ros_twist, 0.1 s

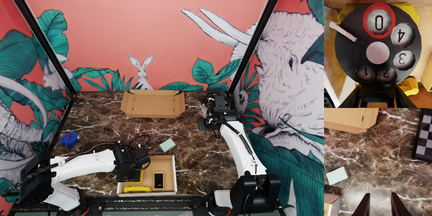R 330 -270 192, 49 8 -87, 18 -98 1, 29. L 114 78 60, 1 -2 -100, 0 -100 2, 53. Camera -126 -58 870, 64 -1 -77, -1 -100 0

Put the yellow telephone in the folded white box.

right_twist: {linear: {x: 0.000, y: 0.000, z: 0.000}, angular: {x: 0.00, y: 0.00, z: 0.00}}
right_gripper: {position: 0.028}
left_twist: {linear: {x: 0.005, y: 0.000, z: 0.004}, angular: {x: -0.02, y: -0.01, z: 0.00}}
left_gripper: {position: 0.030}
